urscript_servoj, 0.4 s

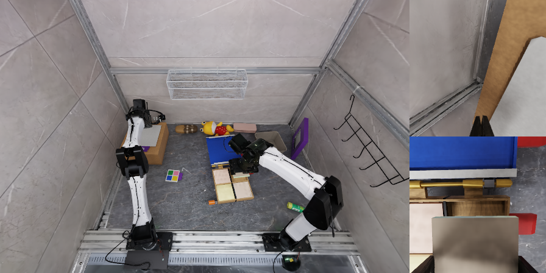R joints 38 94 83 -68 6 30, 275 -111 170, 21 4 -98, 12 -99 -2, 76. L joints 10 141 138 -45 -3 89, 624 424 160, 64 17 -75, -74 -14 -66, 0. Camera -122 54 892, 65 1 -76, 1 -100 0
servoj([0.6607, 1.6351, 1.4466, -1.1821, 0.1100, 0.5294]) # right
rq_move(47) # right
servoj([0.1702, 2.4693, 2.4129, -0.7937, -0.0609, 1.5567]) # left
rq_move(255) # left

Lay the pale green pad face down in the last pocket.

rq_move(157) # right
servoj([0.1732, 2.5265, 2.4719, -0.7686, -0.0740, 1.5707]) # left
